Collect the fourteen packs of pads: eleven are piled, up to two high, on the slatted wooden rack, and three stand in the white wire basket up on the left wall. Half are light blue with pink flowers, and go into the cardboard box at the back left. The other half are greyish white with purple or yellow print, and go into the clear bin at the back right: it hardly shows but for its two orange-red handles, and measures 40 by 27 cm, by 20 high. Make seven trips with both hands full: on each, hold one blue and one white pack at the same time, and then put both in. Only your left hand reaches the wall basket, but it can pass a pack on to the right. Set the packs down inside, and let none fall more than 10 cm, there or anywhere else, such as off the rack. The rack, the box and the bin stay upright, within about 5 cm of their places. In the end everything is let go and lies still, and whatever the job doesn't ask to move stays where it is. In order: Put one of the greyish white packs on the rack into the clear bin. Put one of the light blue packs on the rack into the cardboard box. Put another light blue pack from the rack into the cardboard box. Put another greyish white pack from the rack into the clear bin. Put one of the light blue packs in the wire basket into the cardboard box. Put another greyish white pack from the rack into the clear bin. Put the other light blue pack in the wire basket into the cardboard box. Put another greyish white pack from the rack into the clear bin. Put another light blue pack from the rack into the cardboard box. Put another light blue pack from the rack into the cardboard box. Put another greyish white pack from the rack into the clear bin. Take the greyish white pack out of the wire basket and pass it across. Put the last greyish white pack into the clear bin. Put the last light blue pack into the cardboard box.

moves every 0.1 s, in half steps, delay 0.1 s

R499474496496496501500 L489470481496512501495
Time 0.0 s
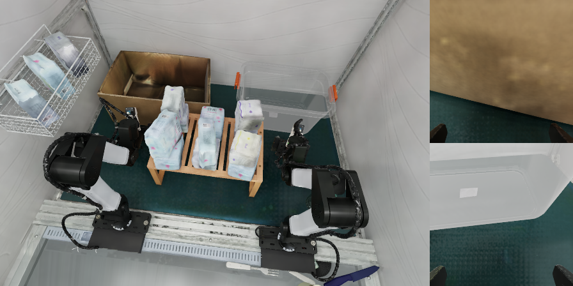C558 R584699380526546585596499471092 L424701400491544589599496512092

R499448494494492501500 L479438460494522503495
R499406492492488501500 L477398447493532505500
R500372498492484503500 L490388437487540506500
R493364493484480502500 L516396435474544505500
R485378482474478503500 L531396433471544506500
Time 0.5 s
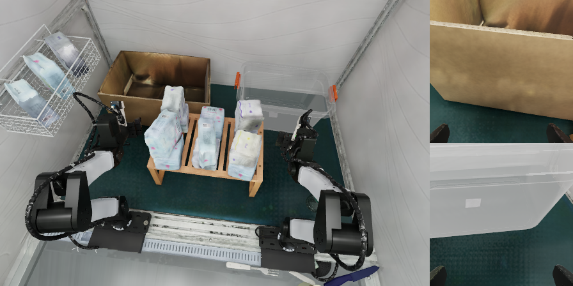C558 R585684379522547585597500475092 L418681394499541591600497502088

R474390471466476504500 L547396427466540504500
R467396466464476505500 L552398418466536503500
R465392462466478504500 L547396417466530503500
R463390463468478504500 L545394415466528503500
R453394464469480506500 L545392413468528502500
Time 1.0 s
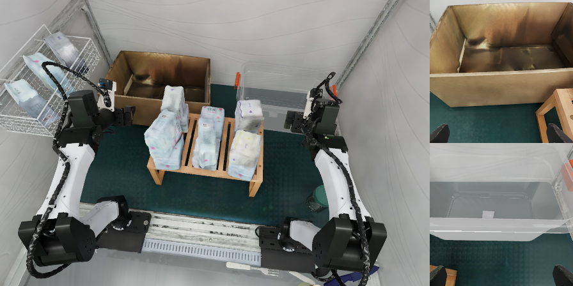C558 R582655379511556582599499487092 L423652384514549586599500483088

R445404467467482506500 L549392413468528500500
R419418468465482507500 L560402407468526500500
R401428467464484505500 L569410400470524500500
R386456465464490503500 L586438390472520502500
R384480463466496501500 L588460385472510504500
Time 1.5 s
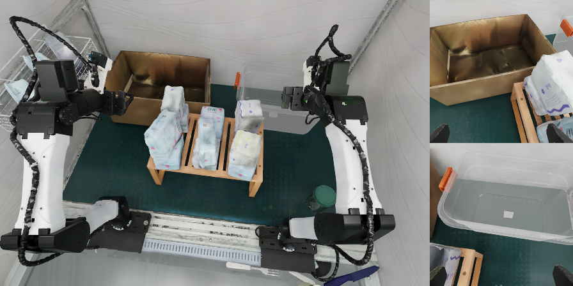C558 R567631378498566575600500502092 L435622369528556578594500466088

R397508465467502498500 L577494395474502505500
R411520469471506496500 L555508414479490507500
R432520477475510495500 L531522443483480508500
R443514481481510494500 L519518461489476510500
R458504485485510496500 L509510477497474506500
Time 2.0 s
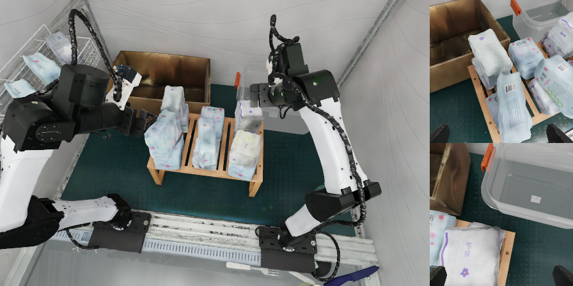C558 R543631375494578562600500510092 L456619348540565565587496450088

R466502486487510496500 L506504483501476506500
R476498489490510497500 L504500485503478504500
R482498488492508497500 L503498490503480504500
R494500489494506497500 L494496499502482502500
R502498488496506497500 L487496506502484502500
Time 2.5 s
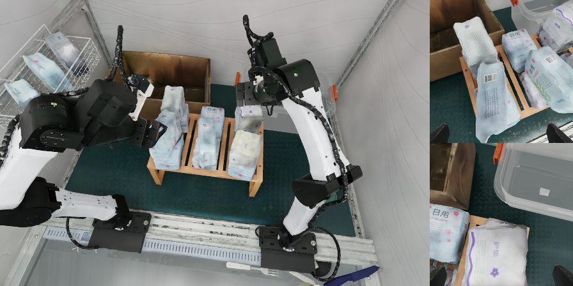C558 R535632375496582557600499508092 L462622343535568564589497454088

R507496491498506498500 L483494508504486501500
R505494493 L485492506504490501500
R503494496 L487492506504492503500
R503494496 L489492506504494503500
R502496498 L490494503504496503500
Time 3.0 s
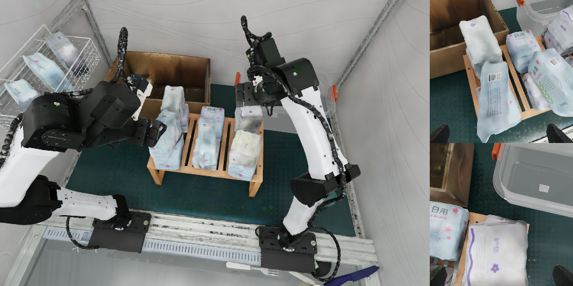C558 R535632374497583555600499507092 L461621343532568566591497458088

R502498498 L494500503
hold
hold
hold
hold
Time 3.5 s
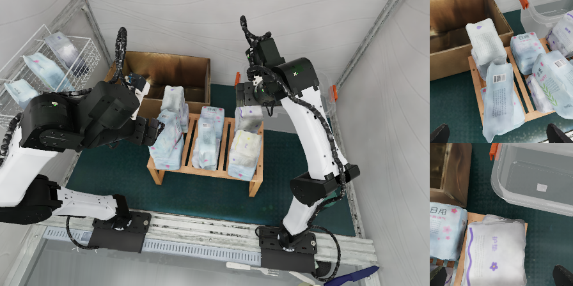C558 R535631374498583556600499505092 L460621344530567568592499460088

hold
R494514497498498498500
R489526493
R489526495
R496512497
R500486500507500505500
R504484499507500505500
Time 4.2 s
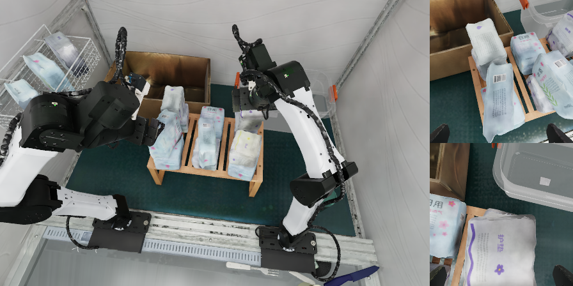C558 R533637373500586552600496507092 L460621344530567568592499460088

R504504497503500504500 L505526507492500503500
R504524499499500504500 L508550513489502506500
R504546499494500503500 L515574518483504506500
R501558504492500503500 L519578520480506503500
R497550506495500505500 L522562517484508498500
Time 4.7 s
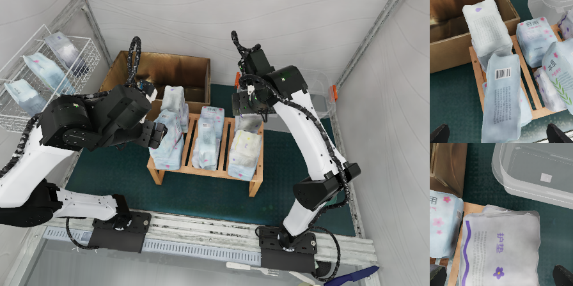C558 R534642372501587549600495507092 L460631346523574563592504462088

R497544506495500507500 L524552515485508494500
R499540506495500509500 L524550513487508494500
R501534504497500508500 L522546511487506496500
R500530502497500508500 L519538510489506495500
R498514500499500508500 L517518508495506493500
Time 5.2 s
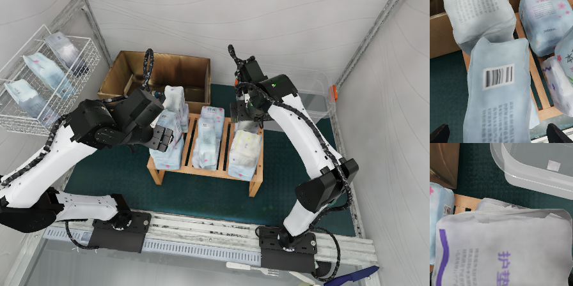C558 R534653373501590544600495507092 L462644349520581554592503461088

R500504500501500508500 L513508506497504492500
R502496498501500506500 L510500503499504494500
R504498497 L508498501499502494500
R503498496 L506498501
R503498496 L506498501
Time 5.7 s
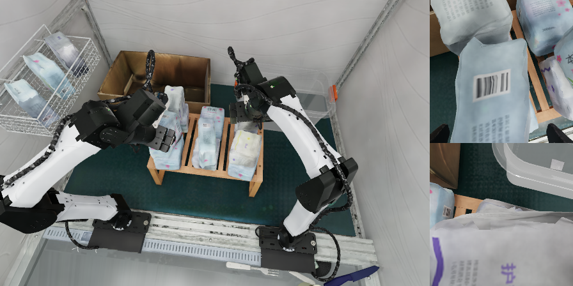C558 R533655374500590544600496507092 L463646350522582553592502460088

R503498496501500504492 L504498501499502496492
R501498496501500504492 L502500500500502498492
R500500498500498502484 L500500500500502498484
R498500500500498500484 L500500498500500500484
R498502502500500500484 L498498498500500500484
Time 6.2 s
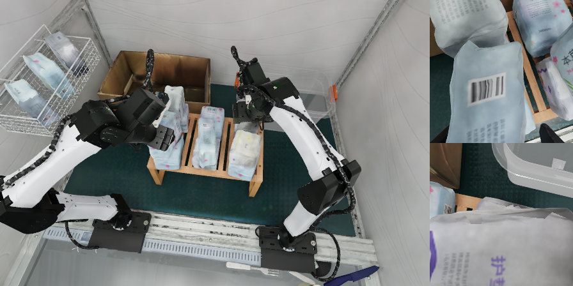C558 R534654373498590544600498507078 L464646350524582552591500459071

R500502500500500500484 L498498498500500500484
R500502502500500500484 L498498498500500500484
R500502500500500500492 L498498498500500500484
R500502500500500498492 L498498498500500500484
R500502500500500498492 L498498498500500500484
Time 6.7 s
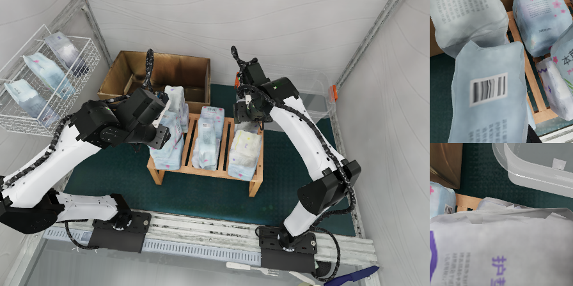C558 R534654373498590544600499507074 L464646350524582552591500459044

L500498500500500500484
L500498500500500500484
L500498500500500500492
L500498500500500500492
R502478500 L497474494500500500492
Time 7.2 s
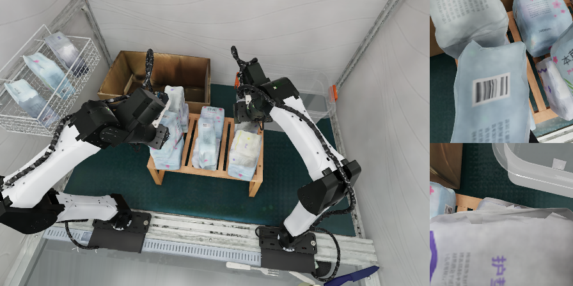C558 R534654373498590544600499507074 L464646350524582552591500459041

R502454500 L495452491
R515432520508500501490 L468436486500494500490
R528424541516502500490 L439440482498490500490
R526456531510502499490 L443468483496490503490
R517484518 L462490487497494504490
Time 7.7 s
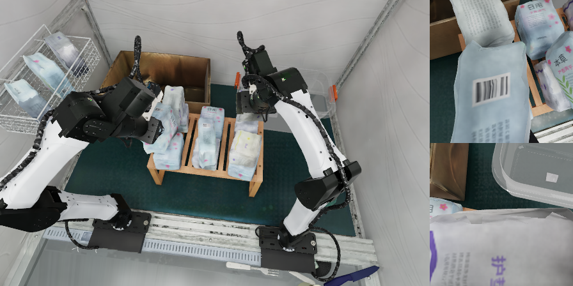C558 R535643377497586550600501505074 L459636349524581554592498462041

R505502505497496494490 L487502490
R501504504497496494490 L497502496
R499504504
R499502504
R501498504 L504498501
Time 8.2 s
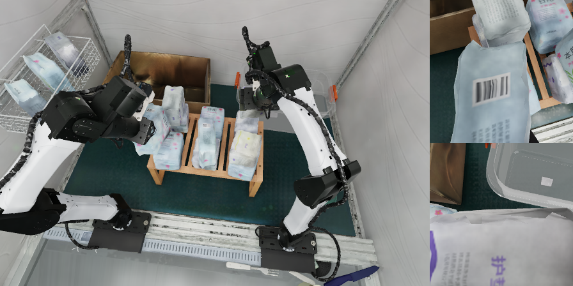C558 R537643378498586550600499506074 L456636347522582553593499463041

R500496502 L502498502
R502494502
hold
hold
hold
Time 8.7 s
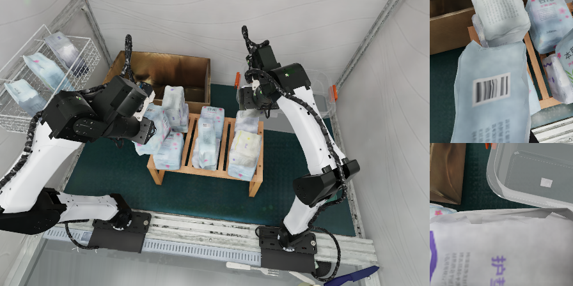C558 R537642379498586550600499506074 L456636347521582553593500463041

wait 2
R514498526508502503490 L461502511500494500490
R527494555519502504490 L424506522500486500490
R540492587525504505490 L412504564502482500490
R545492609529504504490 L430504594506488499490
R538498622529502504490 L475504630508498499490
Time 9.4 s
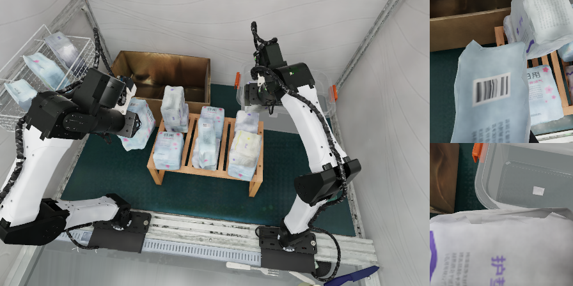C558 R543642386500583556600498503074 L442634353514581557597500477041

R531508629527500504490 L509504658510504499490
R527520628525498507490 L529498672515506494490
R527522626525498507490 L531486675523504491490
R526526620523498507490 L527476670527500488490
R526534618521498507490 L528468668531500488490
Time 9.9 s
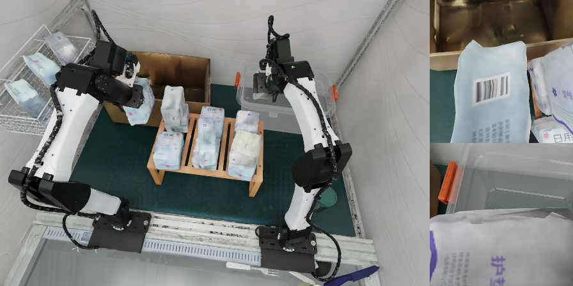C558 R553649407504578563600497498074 L441640382510582556598501481041

R522550608517496508490 L531476671529498488490
R519556600515496508490 L529488670525498491490
R518562590511496509490 L528502668521496491490
R517572584508494511490 L526514664521496491490
R510582577504496512490 L526540648517496492490
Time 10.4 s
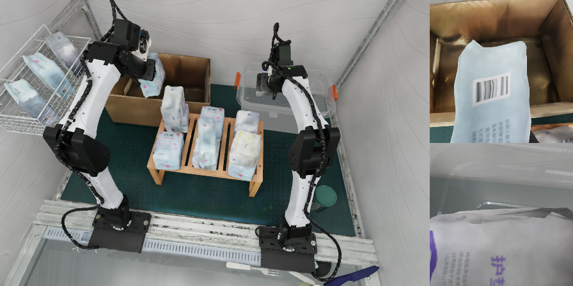C558 R560666424504577563600498496074 L446642415511576564598500483041

R504582572502496512490 L522560636515496492490
R486580560499498508490 L521584614509496495490
R471578552497500504490 L520596602507496495490
R465574543494504503490 L520606590503496496490
R462572535492506503490 L521620584497496496490
